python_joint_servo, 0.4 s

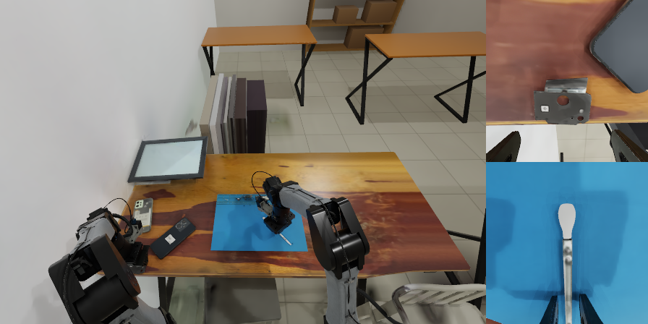R joints 21 117 80 -53 0 -20, 347 -100 13, 0 0 -100, 65 -76 0, 21. L joints 40 95 58 -53 0 41, 212 406 44, 0 0 -100, -2 -100 0, 86. Camera -67 5 823, 69 3 -72, 2 -100 -3
right.servo_j([0.359, 2.042, 1.390, -0.919, 0.000, -0.346])
right.gripper.move(0.021)
left.servo_j([0.694, 1.656, 1.016, -0.929, 0.003, 0.712])
left.gripper.move(0.086)

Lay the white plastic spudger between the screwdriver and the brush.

right.servo_j([0.357, 2.022, 1.460, -0.980, -0.001, -0.347])
right.gripper.move(0.000)
left.servo_j([0.704, 1.665, 0.996, -0.896, 0.001, 0.723])
left.gripper.move(0.087)
